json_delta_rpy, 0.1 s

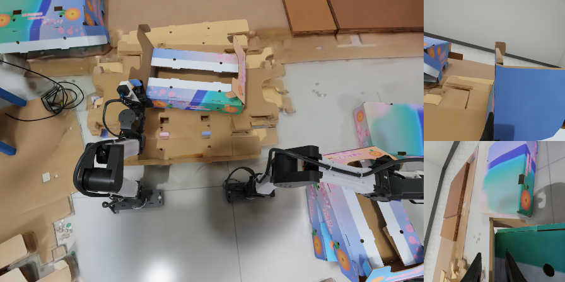R 27 -665 247, 60 -64 -48, -67 -7 -74, 25. L 406 179 234, 99 -10 13, -14 -96 26, 3. Camera -151 -29 1017, 36 -6 -93, -8 -100 3

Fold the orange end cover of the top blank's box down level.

{"right": {"position": {"x": -0.9, "y": 0.8, "z": 3.0}, "rotation": {"roll": -0.2, "pitch": 0.0, "yaw": 0.0}}, "left": {"grip": 0.00}}
